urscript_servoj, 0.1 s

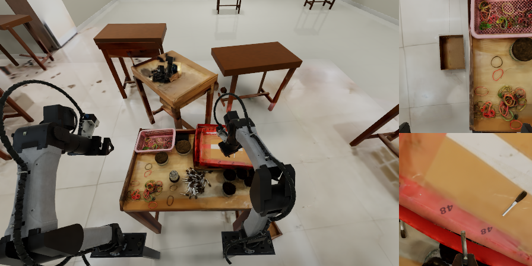R joints 8 99 88 -68 -2 -17, 354 -210 152, 18 6 -98, 43 -90 2, 6. L joints 13 78 98 -83 6 12, 282 317 304, 47 -1 -88, 0 -100 1, 93. Camera -81 -69 816, 65 -1 -76, -1 -100 0
servoj([0.1470, 1.7267, 1.5296, -1.1835, -0.0343, -0.3001]) # right
rq_move(239) # right
servoj([0.2328, 1.3605, 1.7162, -1.4460, 0.1124, 0.2071]) # left
rq_move(0) # left

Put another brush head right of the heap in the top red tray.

servoj([0.0903, 1.8829, 1.6413, -1.1924, -0.0611, -0.3885]) # right
rq_move(255) # right
